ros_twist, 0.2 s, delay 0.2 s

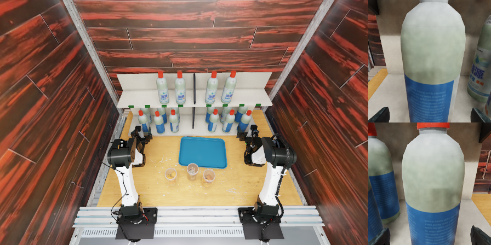R 492 -340 104, 100 1 0, 1 -100 0, 81. L 494 343 98, 100 1 -1, 1 -100 0, 83. Camera -107 63 902, 63 1 -78, 0 -100 -1

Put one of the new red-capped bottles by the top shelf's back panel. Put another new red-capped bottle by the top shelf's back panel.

right_twist: {linear: {x: 0.048, y: 0.000, z: 0.002}, angular: {x: -0.03, y: 0.03, z: 0.03}}
right_gripper: {position: 0.081}
left_twist: {linear: {x: 0.049, y: 0.005, z: 0.002}, angular: {x: 0.00, y: 0.00, z: 0.00}}
left_gripper: {position: 0.081}
